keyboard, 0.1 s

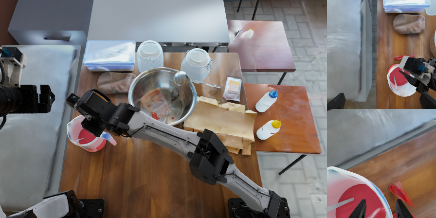R -248 744 292, -62 74 26, 45 6 89, 39. L -334 537 270, 0 88 48, 100 0 1, 95. Camera 861, 1 91 41, 100 -1 0

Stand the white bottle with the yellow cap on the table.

R> d5 r8 s2
